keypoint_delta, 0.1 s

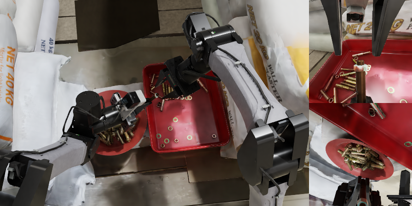R 13 663 362, -59 80 -5, 51 33 -80, 35. L -34 707 346, 84 23 49, 44 23 -87, 9. Camera 934, -1 90 44, 100 2 0

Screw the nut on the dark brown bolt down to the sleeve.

R514480492500501497505501490 L480484482473543516479551499
